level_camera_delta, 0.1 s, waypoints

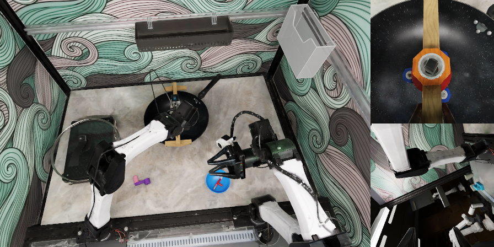R 67 639 231, -97 8 -22, 16 90 -39, 39. L -59 835 522, -4 76 65, 100 0 7, 18. Camera 968, -2 86 52, 100 3 0

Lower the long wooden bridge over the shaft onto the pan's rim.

R500500500501501500499 L497500500499500501482
